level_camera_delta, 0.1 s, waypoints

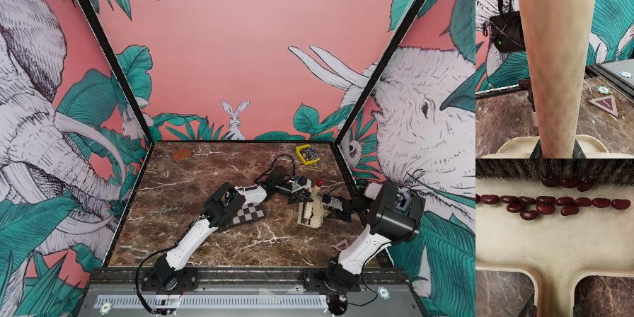R 432 854 384, -45 88 12, 29 2 96, 25. L 324 754 412, 94 11 -32, -32 0 -95, 20. Camera 874, 0 76 65, 100 0 0

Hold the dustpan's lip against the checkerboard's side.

R498500498500499501475 L508536498494498508480
